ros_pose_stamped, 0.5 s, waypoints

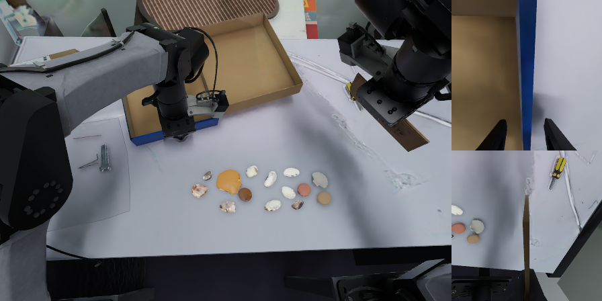R 289 -268 217, 18 -33 -93, 44 -81 38, 3. L 374 91 24, 0 1 -100, -97 -22 0, 41. Camera 67 23 560, 42 -6 -91, -7 -100 4
right_pose: {position: {x: 0.2889, y: -0.2684, z: 0.2174}, orientation: {x: 0.952, y: 0.241, z: 0.045, w: 0.186}}
right_gripper: {position: 0.0030}
left_pose: {position: {x: 0.3736, y: 0.0912, z: 0.0238}, orientation: {x: -0.782, y: 0.623, z: 0.004, w: 0.004}}
left_gripper: {position: 0.0415}

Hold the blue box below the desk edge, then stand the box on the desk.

right_gripper: {position: 0.0000}
left_pose: {position: {x: 0.3737, y: 0.0914, z: 0.0239}, orientation: {x: -0.780, y: 0.626, z: 0.002, w: 0.002}}
left_gripper: {position: 0.0000}
